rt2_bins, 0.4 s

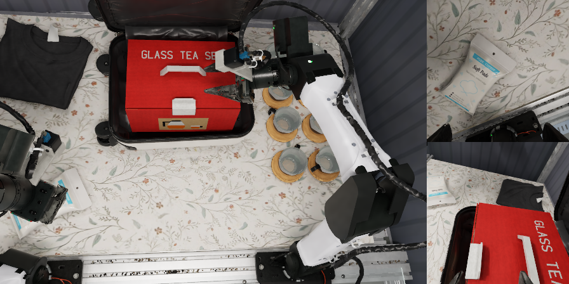R 375 -77 268, 8 92 -38, 98 0 21, 45. L 154 250 205, 21 -9 -97, -42 -91 0, 79. Camera 1 7 886, 35 -13 -93, -4 -99 12

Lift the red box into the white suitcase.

0 128 128 128 129 128 127 132 128 128 128 128 128 128 37
